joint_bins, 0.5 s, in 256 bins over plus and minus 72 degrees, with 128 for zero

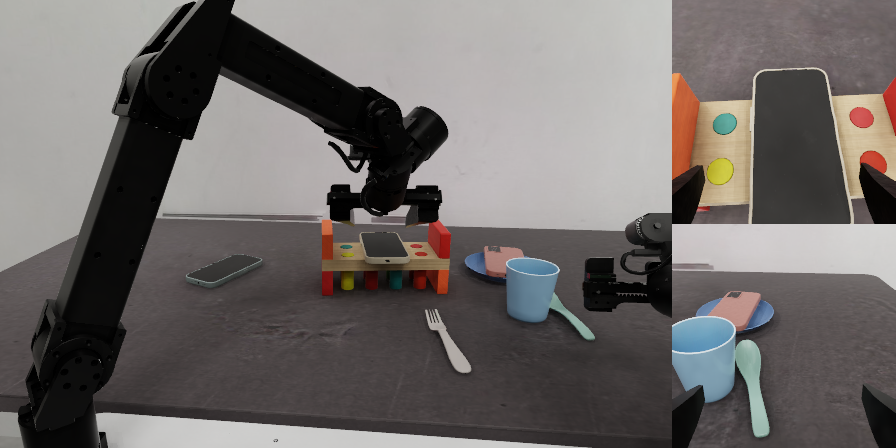R joints 0 0 1 -13 2 -1, 235 -309 119, 97 -4 -22, -4 -100 3, 88. L joints -48 115 91 -31 -37 -40, 413 10 134, 75 7 -66, 9 -100 -1, 87. Camera -355 3 346, 96 10 -27, 10 -99 0

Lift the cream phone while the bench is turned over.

128 128 128 128 128 128 255 126 131 124 136 125 126 254
